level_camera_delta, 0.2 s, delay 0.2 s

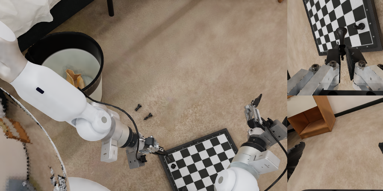R 385 827 388, 53 16 84, 75 37 -54, 101. L 72 1017 298, 72 68 -8, -68 73 4, 10. Camera 1142, 0 89 45, 100 0 0

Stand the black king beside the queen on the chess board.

L523497439552555505490
